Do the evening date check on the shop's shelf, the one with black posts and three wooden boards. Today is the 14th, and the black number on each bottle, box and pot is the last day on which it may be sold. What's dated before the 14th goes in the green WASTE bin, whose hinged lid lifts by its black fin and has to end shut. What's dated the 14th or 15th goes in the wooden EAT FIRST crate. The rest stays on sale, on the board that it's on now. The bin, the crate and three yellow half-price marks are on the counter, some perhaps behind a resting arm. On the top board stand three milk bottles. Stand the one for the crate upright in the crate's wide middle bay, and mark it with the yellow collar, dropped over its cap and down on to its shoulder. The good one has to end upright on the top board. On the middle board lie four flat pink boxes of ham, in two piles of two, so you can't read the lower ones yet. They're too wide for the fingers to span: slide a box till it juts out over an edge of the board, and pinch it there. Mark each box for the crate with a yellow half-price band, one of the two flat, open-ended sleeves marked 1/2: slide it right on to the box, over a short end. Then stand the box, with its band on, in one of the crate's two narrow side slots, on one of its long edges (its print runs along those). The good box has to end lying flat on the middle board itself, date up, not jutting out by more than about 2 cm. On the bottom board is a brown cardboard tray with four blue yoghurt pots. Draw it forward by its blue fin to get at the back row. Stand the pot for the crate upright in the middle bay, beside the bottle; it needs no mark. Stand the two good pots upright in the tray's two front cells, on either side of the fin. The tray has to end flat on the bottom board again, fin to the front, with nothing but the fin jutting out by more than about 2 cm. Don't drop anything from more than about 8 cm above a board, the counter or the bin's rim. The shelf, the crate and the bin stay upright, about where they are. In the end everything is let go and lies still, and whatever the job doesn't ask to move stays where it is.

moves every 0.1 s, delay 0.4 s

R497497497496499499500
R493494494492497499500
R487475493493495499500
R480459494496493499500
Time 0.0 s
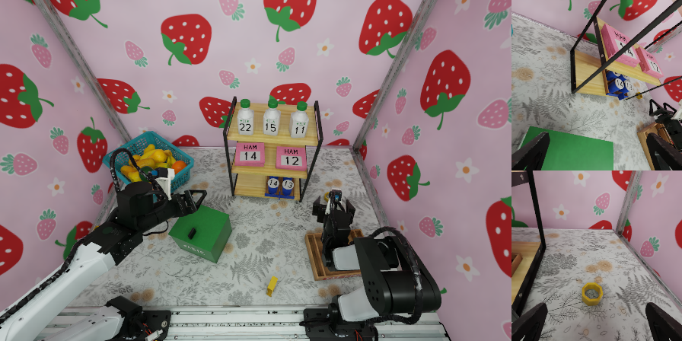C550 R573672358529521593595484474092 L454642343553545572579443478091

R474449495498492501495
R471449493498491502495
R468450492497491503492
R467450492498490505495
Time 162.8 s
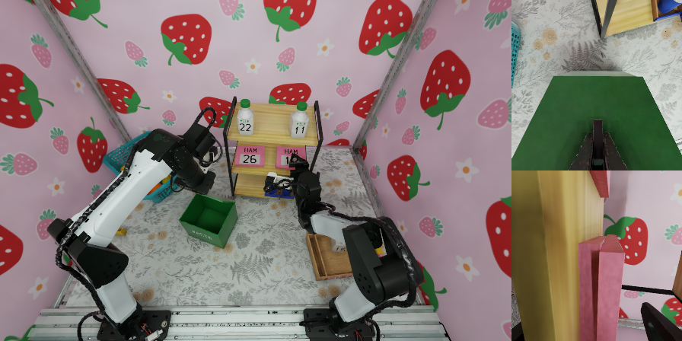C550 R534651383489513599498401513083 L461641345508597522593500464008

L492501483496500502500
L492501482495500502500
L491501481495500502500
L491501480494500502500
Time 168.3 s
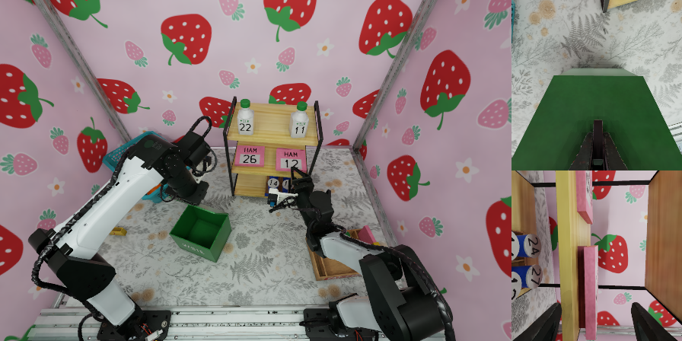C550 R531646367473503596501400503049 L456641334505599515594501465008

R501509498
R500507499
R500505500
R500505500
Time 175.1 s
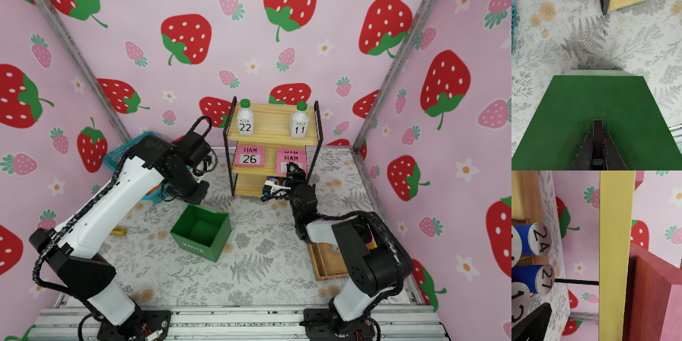C550 R532657378489511599500401511084 L456641335505599516594501465008

R495485476506495501500
R495494479504495500500
R494494481505494500492
R494490482507493500492
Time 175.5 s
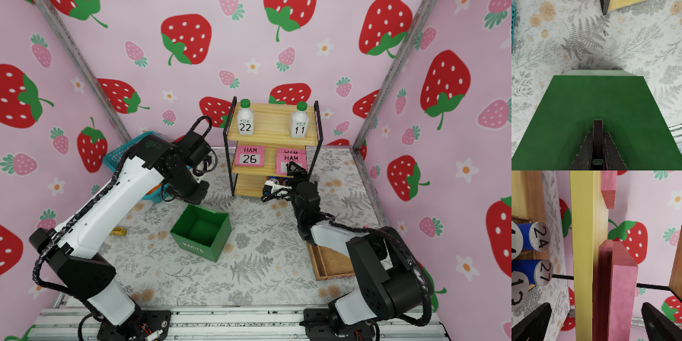C550 R532650374488512598499401512084 L456641335505599516594501465008

R495487482509492500500
R495486483509492500500
R496486486509493500500
R499489488508495500487
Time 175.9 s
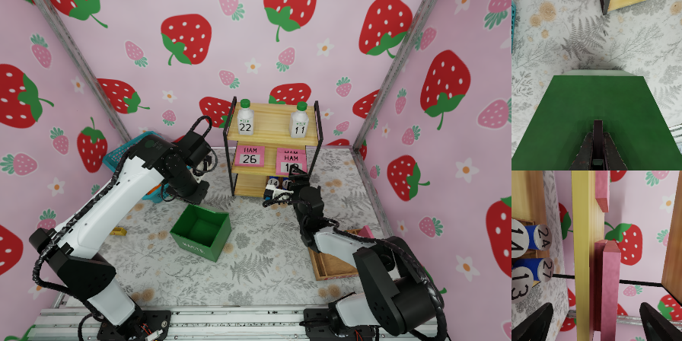C550 R531651369484512598499401512077 L456641335505599516594501465008

R504492490507496499487
R505493491506498499494
R503493492505498499467
R500491493505498499467
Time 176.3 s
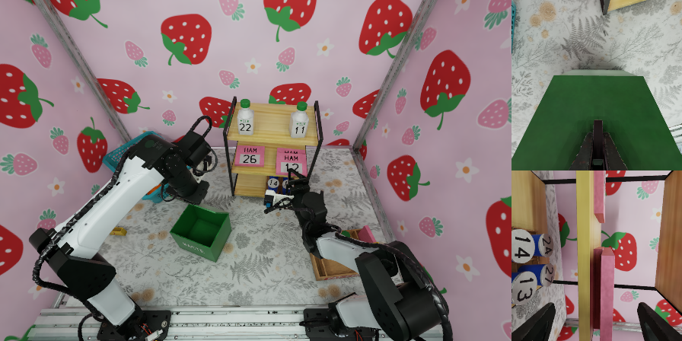C550 R529651366477508597500400508070 L456641335505599516594501465008

R500492493504499499483
R501492493504499499500
R502492493504500499500
R501493495504500499500
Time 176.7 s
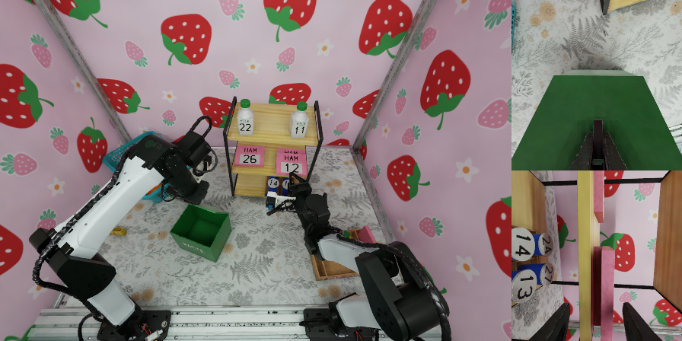C550 R530651366475507597500400507040 L456641335505599516594501465008

R501496497
hold
hold
hold
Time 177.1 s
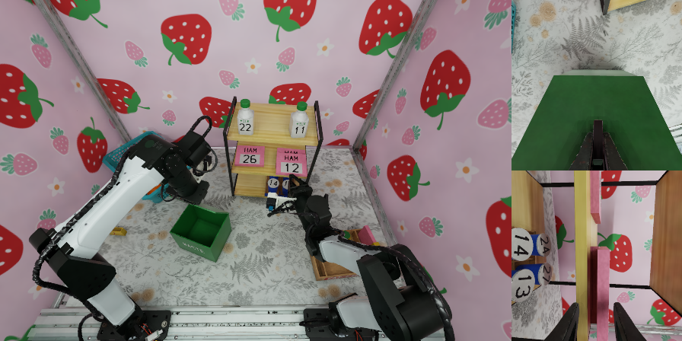C550 R531649365475504597499400504032 L456641335505599516594501465008

hold
hold
hold
R500500506
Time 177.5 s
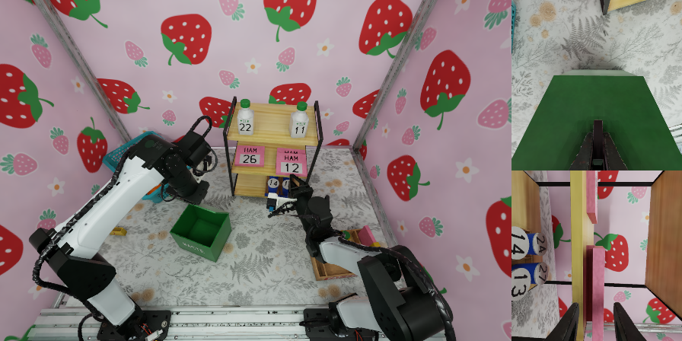C550 R531649364475503597499400503032 L456641335505599516594501465008

R501500511
R501500511
R501499515
R499497515
R499496516
R499497513
R499497512
R499497512
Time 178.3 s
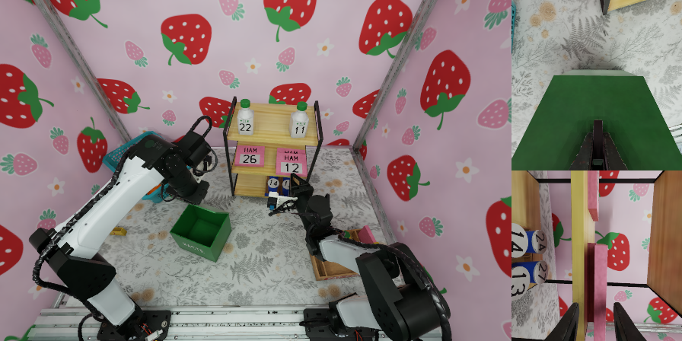C550 R532649366475503597499400503032 L456641335505599516594501465008

R499497514
R500499513
R499501510
R499503507
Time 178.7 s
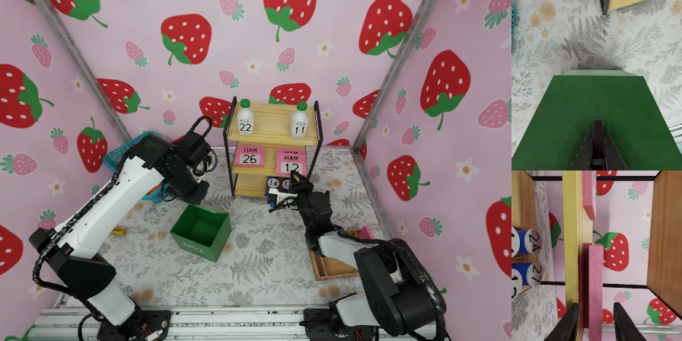C550 R532648369475502597499400502032 L456641335505599516594501465008

R498504507
R498504507
R498504507
R499504505
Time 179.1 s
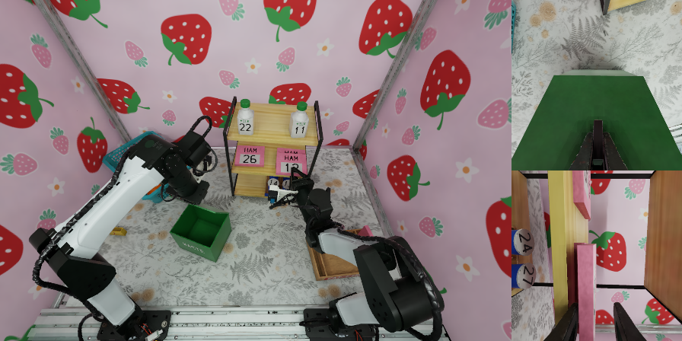C550 R532646370475501597499400501032 L456641335505599516594501465008

R500505503
R500504501
R500503501
hold
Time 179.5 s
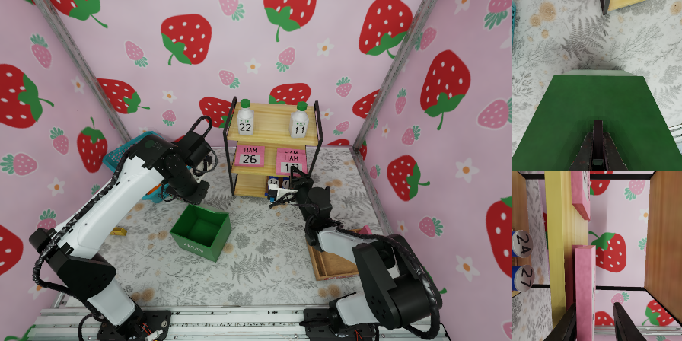C550 R532646372475502597499400501032 L456641335505599516594501465008

hold
R500499500500500500468
R500499500500500500468
R500499500500500500488
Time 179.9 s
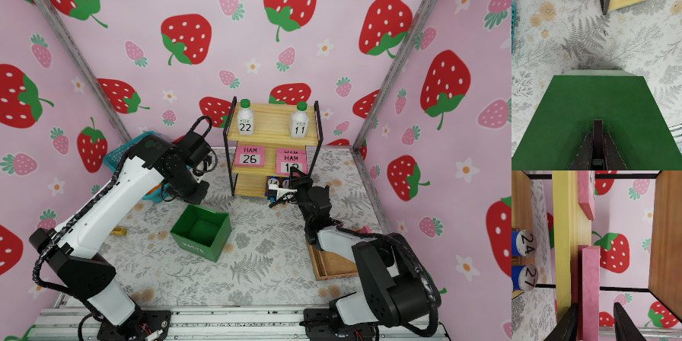C550 R532648372475503597499400503032 L456641335505599516594501465008

R500498500501500501489
R500498500501500501489
R500498500501500501489
hold
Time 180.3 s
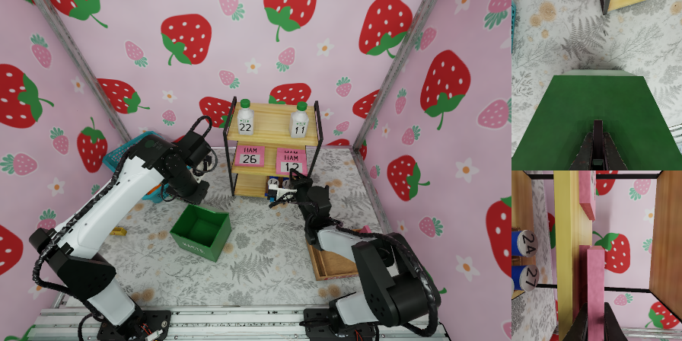C550 R532648372475504597499400504012 L456641335505599516594501465008

hold
hold
hold
hold
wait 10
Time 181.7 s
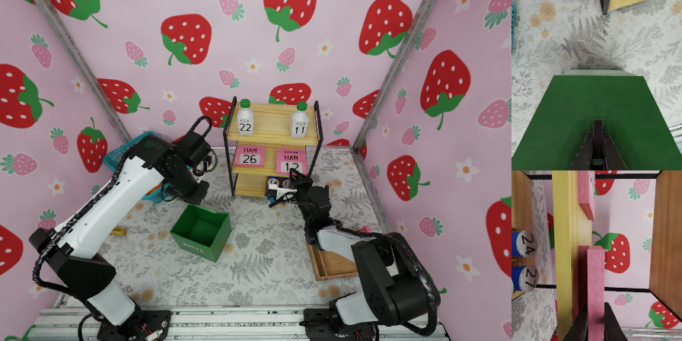C550 R532648372475503597499400503012 L456641335505599516594501465008

hold
R500497498498501499490
R499494497497501499490
R497489488497502499490
R495483479498503499490
R494488467497503499490
R494502458493503499490
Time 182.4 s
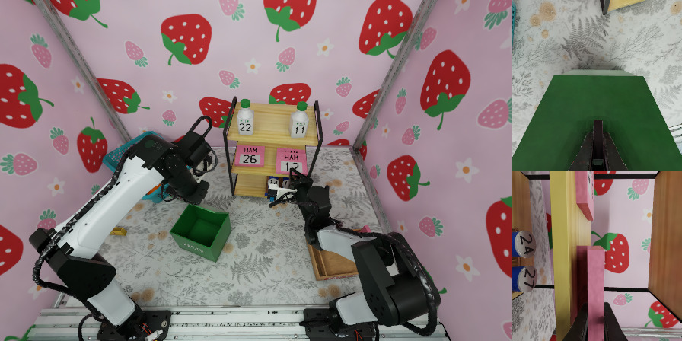C550 R532648372475504597499400504012 L456641335505599516594501465008

R499517464490504498490
R496525466484504499490
R493528465479504500490
R492529464478503500490
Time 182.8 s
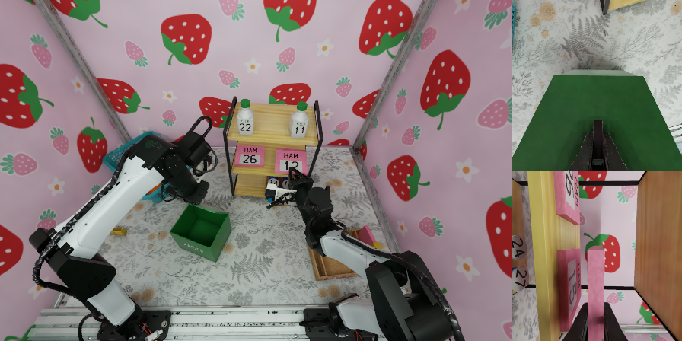C550 R529639364475501597501400501012 L456641335505599516594501465008

R489523463476501502490
R486520465473500502490
R489515473477501501490
R491506470478500502490
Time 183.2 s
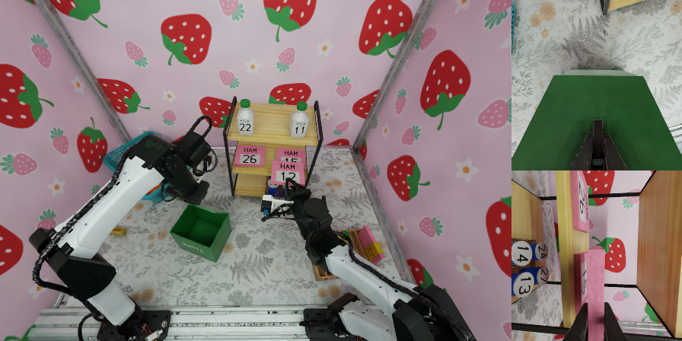C550 R524641353473511596503401512012 L456641335505599516594501465008

R493506464475500501490
R496507469479500500490
R496502466480502499490
R497504463479505498490
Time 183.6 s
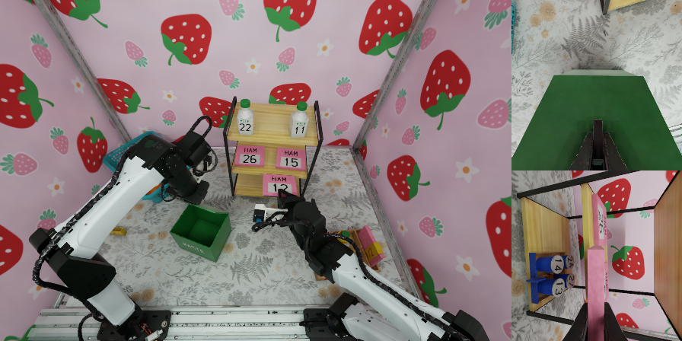C550 R518642344469527591507405531012 L456641335505599516594501465008

R497504465481504497490
R496501466482504499490
R496506465482504499490
R491507462482503499490
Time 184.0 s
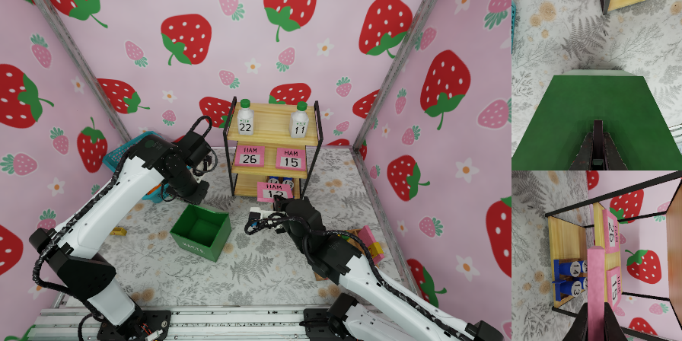C550 R514640336465540585510411545012 L456641335505599516594501465008

R486509463483499501490
R485512466483497503490
R485515469485495502490
R481519468482493503490
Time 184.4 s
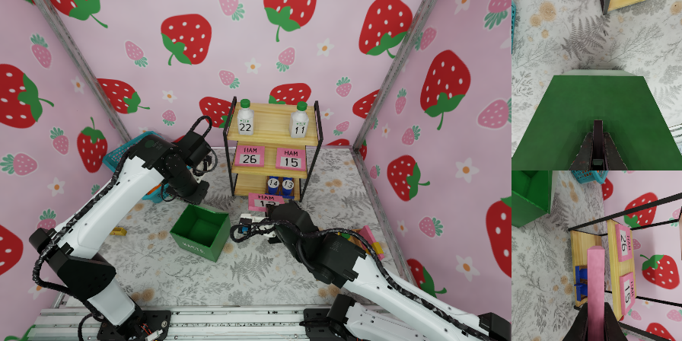C550 R506636324460551576513421560012 L456641335505599516594501465008

R477521466479492504490
R484517473482494503490
R481515477480497500490
R478513479478500498490
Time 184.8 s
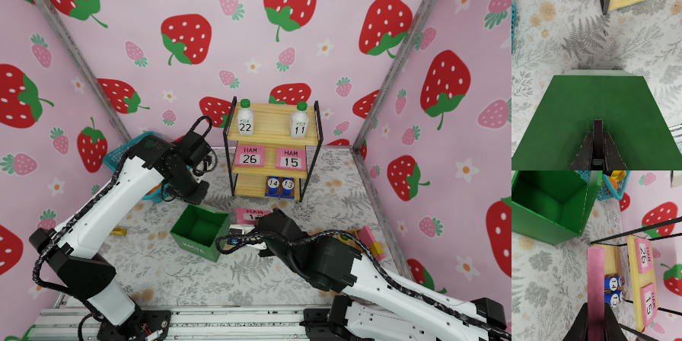C550 R499638315453559566514431571012 L456641335505599516594501465008

R470504489481506494490
R470500496485512490490
R479497501490513488490
R485496506497515486490
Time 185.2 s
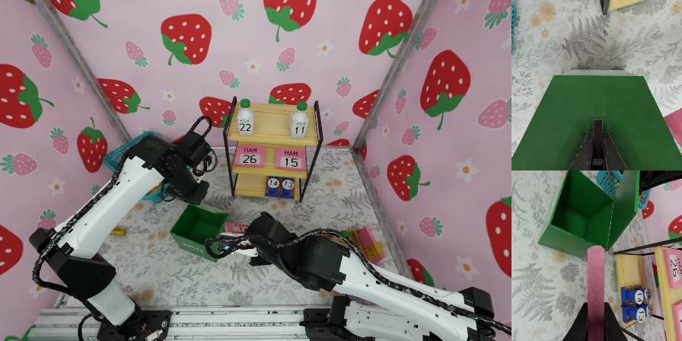C550 R490642310448567552514446583012 L456641335505599516594501465008

R489498510501516484490
R486496512504516483490
R483500513507515483490
R484503512509514483490
